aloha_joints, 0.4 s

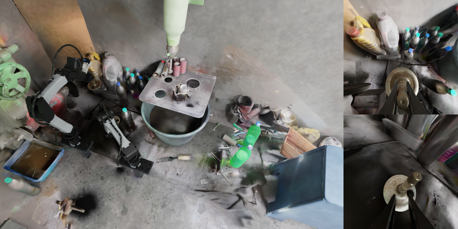R joints 60 155 62 59 25 -1, 312 172 60, 74 44 -50, 61 -75 25, 26. L joints 5 76 75 -44 4 5, 371 245 457, 70 0 -71, -1 -100 -1, 17. Camera -377 -610 1354, 56 21 -80, 34 -94 -1
[0.093, 1.326, 1.303, -0.774, 0.066, 0.079, 0.18, 1.042, 2.706, 1.088, 1.025, 0.434, -0.014, 0.28]

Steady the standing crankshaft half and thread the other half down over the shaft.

[0.119, 1.215, 0.907, -0.616, 0.050, 0.097, 0.00, 1.057, 2.680, 1.041, 1.032, 0.451, -0.538, 0.14]
